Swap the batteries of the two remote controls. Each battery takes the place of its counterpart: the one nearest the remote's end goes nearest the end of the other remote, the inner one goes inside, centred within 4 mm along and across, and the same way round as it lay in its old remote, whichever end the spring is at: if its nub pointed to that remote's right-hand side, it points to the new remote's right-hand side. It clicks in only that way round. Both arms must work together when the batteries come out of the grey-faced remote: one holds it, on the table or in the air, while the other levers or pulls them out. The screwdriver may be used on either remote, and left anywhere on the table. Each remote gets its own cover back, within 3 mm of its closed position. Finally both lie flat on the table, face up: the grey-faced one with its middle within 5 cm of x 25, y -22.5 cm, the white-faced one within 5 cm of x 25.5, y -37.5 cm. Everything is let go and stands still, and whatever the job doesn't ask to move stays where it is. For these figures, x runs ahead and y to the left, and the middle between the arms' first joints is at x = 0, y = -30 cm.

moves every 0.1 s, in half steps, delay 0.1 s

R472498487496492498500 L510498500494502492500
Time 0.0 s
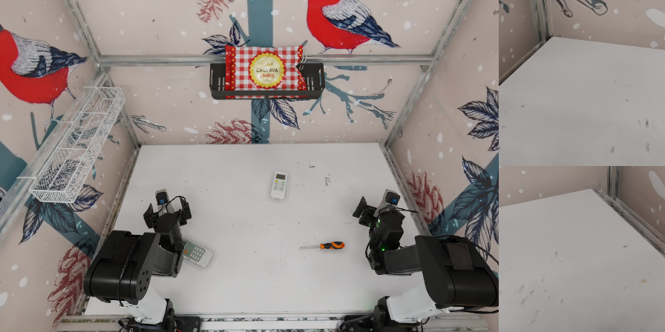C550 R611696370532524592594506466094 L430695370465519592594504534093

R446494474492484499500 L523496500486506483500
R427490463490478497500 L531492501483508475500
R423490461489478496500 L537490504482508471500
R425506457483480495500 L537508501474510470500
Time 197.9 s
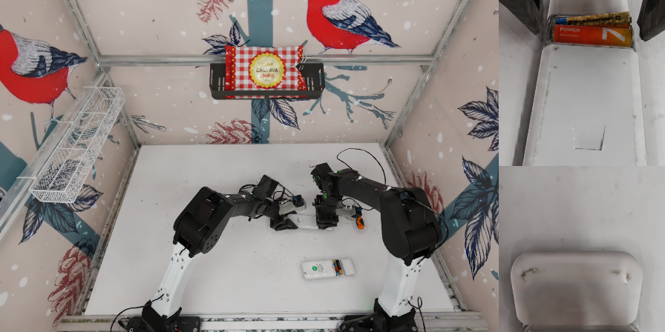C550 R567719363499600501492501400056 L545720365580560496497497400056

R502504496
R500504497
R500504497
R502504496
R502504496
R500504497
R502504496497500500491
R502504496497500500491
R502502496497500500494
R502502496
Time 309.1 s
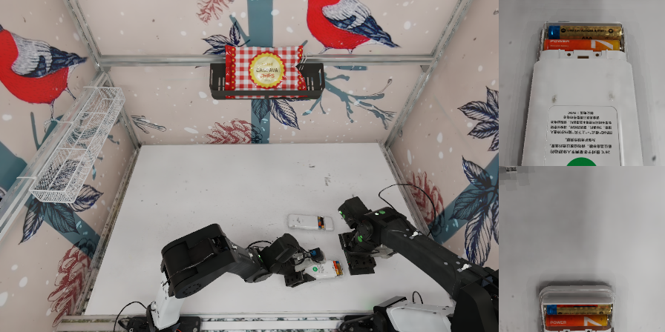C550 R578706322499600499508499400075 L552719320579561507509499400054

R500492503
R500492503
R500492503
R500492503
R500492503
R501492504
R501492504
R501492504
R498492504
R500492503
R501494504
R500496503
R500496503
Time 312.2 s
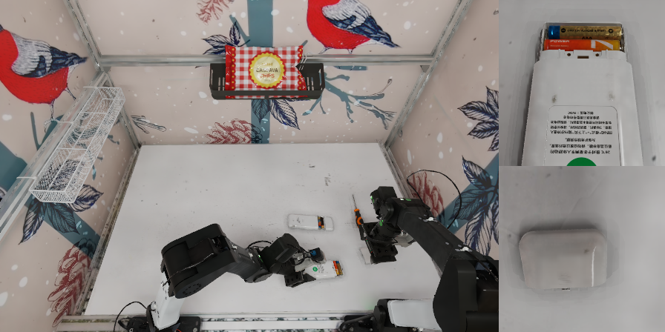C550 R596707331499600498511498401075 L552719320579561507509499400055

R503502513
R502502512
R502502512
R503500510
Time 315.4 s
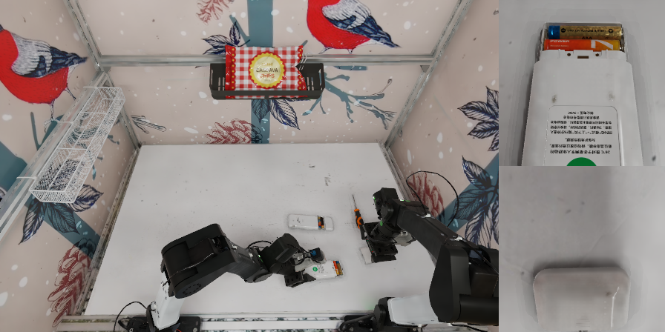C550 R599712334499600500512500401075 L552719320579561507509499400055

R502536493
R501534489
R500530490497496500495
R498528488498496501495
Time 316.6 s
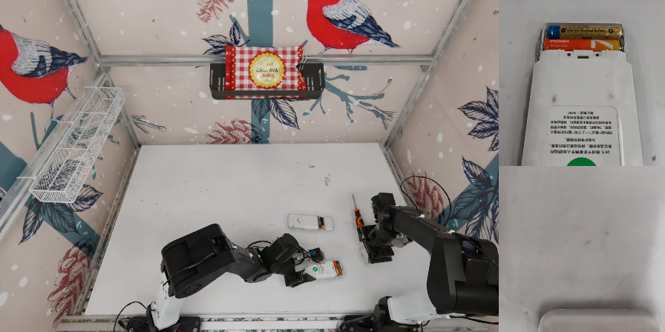C550 R600719335500600502513502401071 L552719320579561507509499400055

R495512481
R495512481
R495512481
R495512481
R495512481
R496508485
R498504491
R498502497
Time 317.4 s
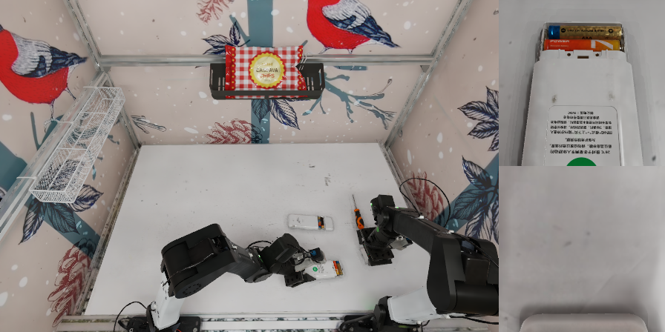C550 R600721334499600500514500401071 L552719320579561507509499400055

R498502497
R499502496
R499502496
R499502496
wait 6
R500498500500502500495
R500498500500502500495
R500498500500502500490
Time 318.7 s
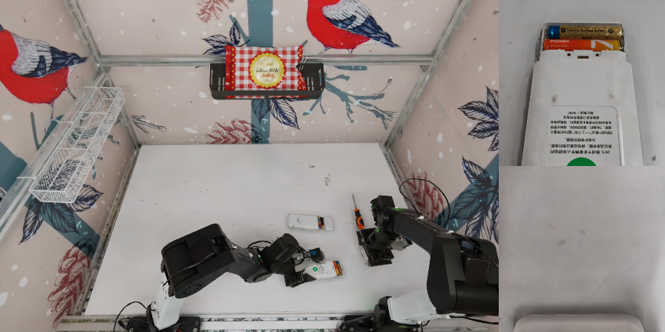C550 R600721333499600500514500401068 L552719320579561507509499400055

R500498500500502500490
R500498500500502500490
R500498500500502500490
R500498500500502500490
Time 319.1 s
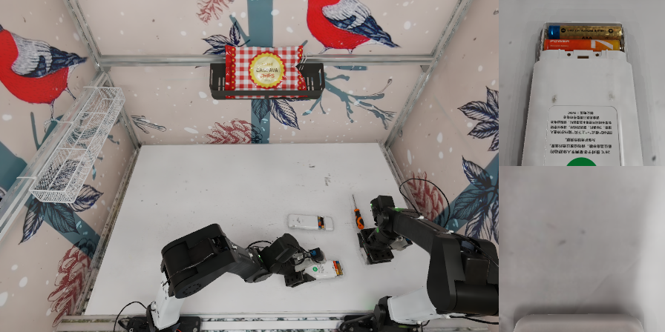C550 R600721333499600500514500401055 L552719320579561507509499400055

R500498500499500498490
R500498500500500500495
R500498500500500500495
R500498500500500500495
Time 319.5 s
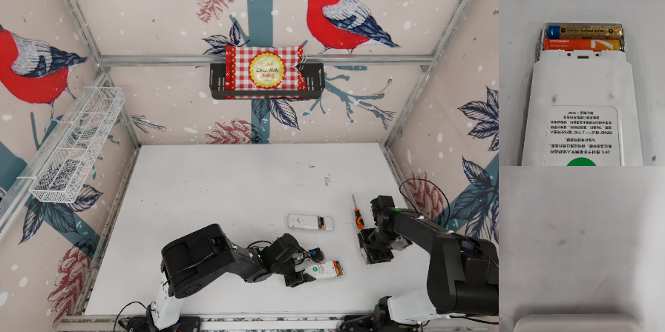C550 R600721333499600500514500401053 L552719320579561507509499400055

R500498500500500500505
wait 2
R500474500
R500448500
R481438495502502499500
R461444490
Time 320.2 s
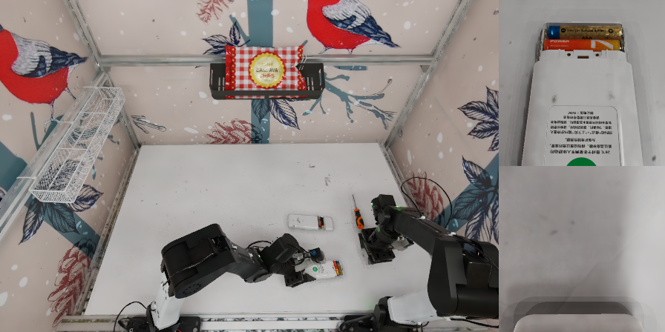C550 R600717333499600499514500401053 L552719320579561507509499400055

R442468472
R433486464496506498500
R432494462496510498500
R435502460496514498500
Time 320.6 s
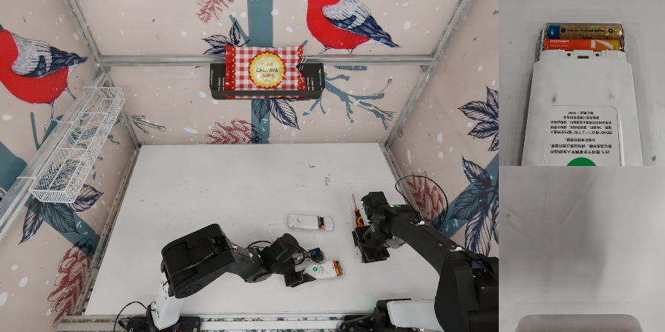C550 R589712329499600501516501401053 L552719320579561507509499400055

R458502470496514498500
R465502475499514498500
R467502478499512498500
R463502476499510498500
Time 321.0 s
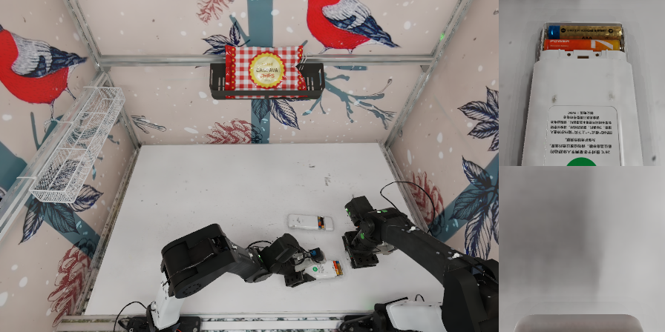C550 R582712326499600500513500401053 L552719320579561507509499400055

R472502481499508498500
R482510484499508498500
R487514487500506497500
R490518490
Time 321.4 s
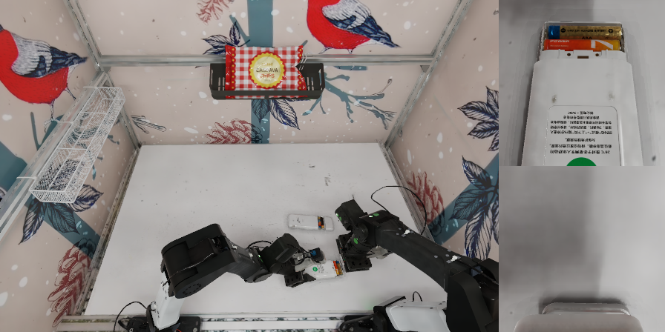C550 R577712322499600499510499401053 L552719320579561507509499400055

R490516497
R494516502
R497520502
R498522504
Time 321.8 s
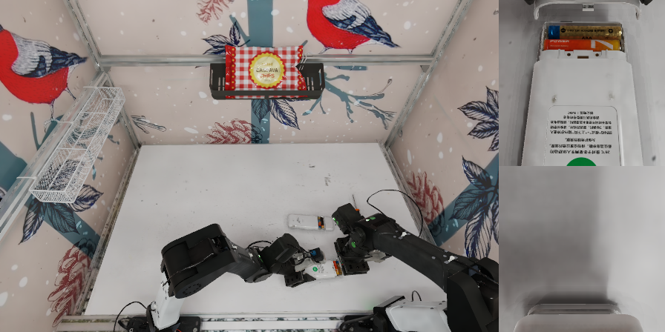C550 R576714322499600499509500400053 L552719320579561507509499400055

R500520503
R498514504
R500510503
R498508501
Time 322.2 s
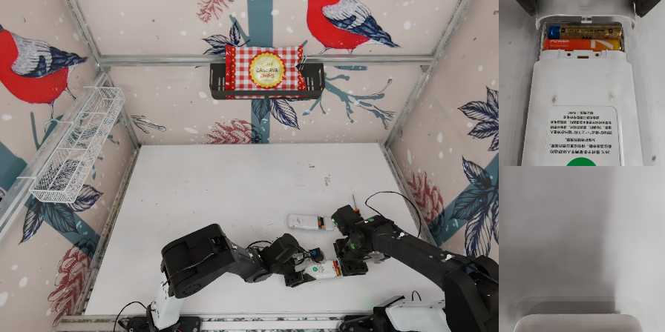C550 R576716322499600500509500400053 L552719320579561507509499400055

R500508500
R500506500
R500506500
R500508500
R500506500
R500506500
R500506500
R500506500
R500506500
R502506499
R503506500
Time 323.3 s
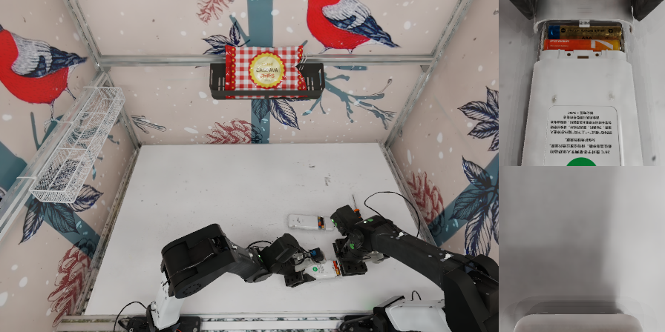C550 R575716322499600500509500400053 L552719320579561507509499400055

R503504500
hold
hold
R504502502
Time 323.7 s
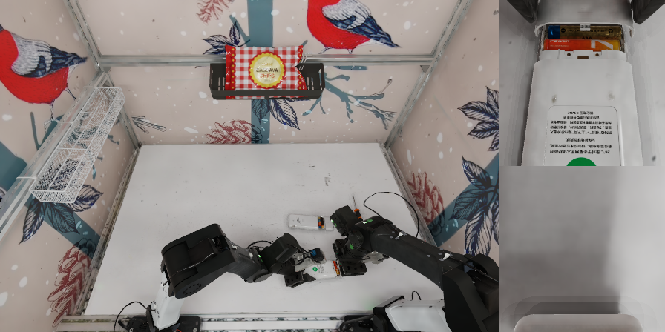C550 R576717322499600500509500400053 L552719320579561507509499400055

R504502502
R503500500
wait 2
R503506500
R503510500
R502516499
R502516499
R501512502
R502508499
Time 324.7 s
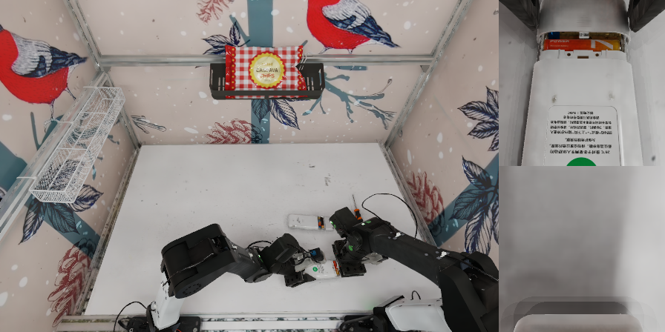C550 R576719322499600500509500400054 L552719320579561507509499400055

hold
hold
hold
R500504500
R500506500
R500506500
R500500500
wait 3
R488498502500500503500
R477498503501500507500
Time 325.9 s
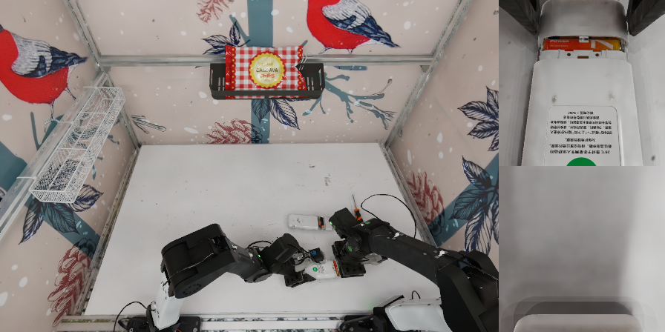C550 R576719322500600500509500400054 L552719320579561507509499400055

R465496505500500510500
R457494506501500514500
R462494507500500513500
R462494510501500514500
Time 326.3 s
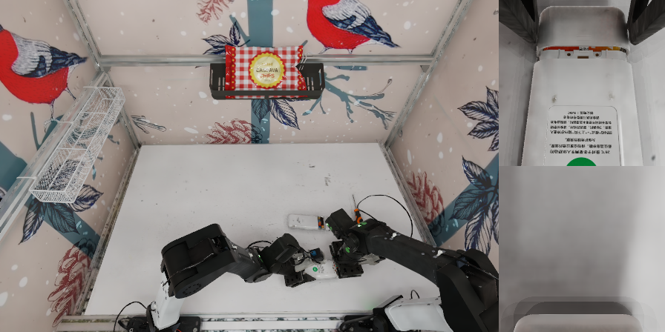C550 R573719322500600501510501401054 L552719320579561507509500400055

R460492511502500516500
R456492512502500519500
R457492511502500519500
R453490512501500520500
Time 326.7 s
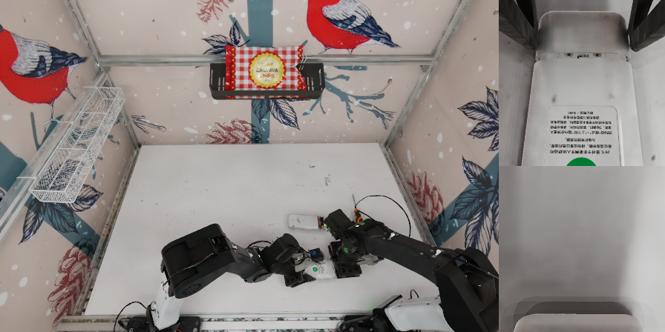C550 R573719322500600501510501400054 L552719320579561507509499400055

R447490511502498522500
R442490510501498524500
R440488512503498526500
R443488512501498524500
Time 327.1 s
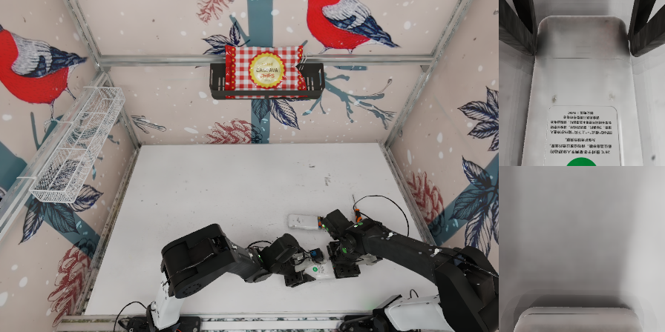C550 R572719322501600501509501400054 L552719320579561507509500400055

R446488512501496524500
R446488512501496524500
R446488512501496527500
R446488512501496527500
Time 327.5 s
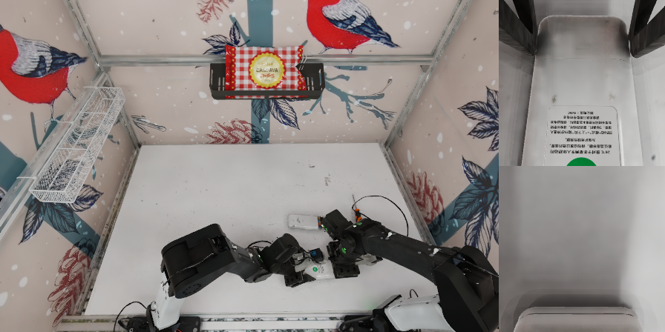C550 R572719322501600501508501400054 L552719320579561507509500400055

R446488512501496527500
R446488512501496527500
R446488512501496527500
R474494505498498514500
R502498499497500502500
R499498498497500502523
R496498501498500504523
R494498499498498504514
R496498501
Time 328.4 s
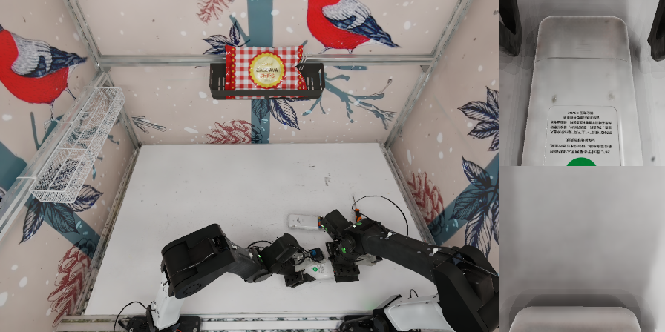C550 R572719321501600500508500400075 L552719320579561507510498401055

R496498501
R496498501
R501468502503488510505
R507444502507478515505
R510432503508472517500
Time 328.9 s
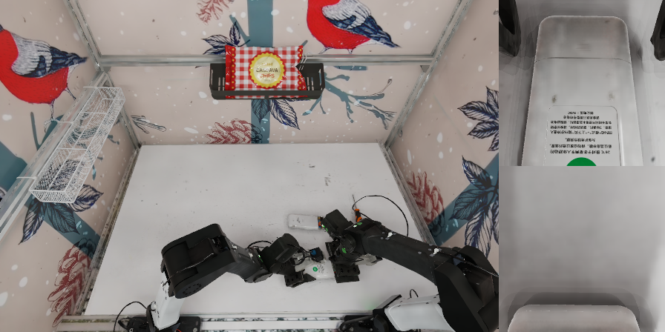C550 R572718321500600501510501401078 L552719320579561507510498401055

R507430505510468515500
R502442503507466512500
R501450502507468512500
R498456504507472509500
